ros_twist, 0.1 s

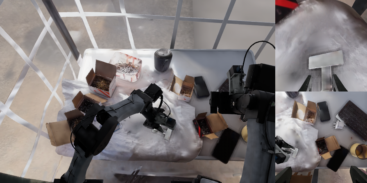R 272 -301 303, 45 -2 -89, -2 -100 1, 92. L 264 -117 26, -34 -56 -76, -86 51 0, 33. Camera -6 -19 903, 47 2 -88, 2 -100 -2

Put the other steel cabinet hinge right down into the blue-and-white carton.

right_twist: {linear: {x: 0.000, y: 0.000, z: 0.000}, angular: {x: 0.00, y: 0.00, z: 0.00}}
right_gripper: {position: 0.092}
left_twist: {linear: {x: -0.001, y: -0.003, z: 0.000}, angular: {x: 0.00, y: 0.00, z: 0.00}}
left_gripper: {position: 0.034}
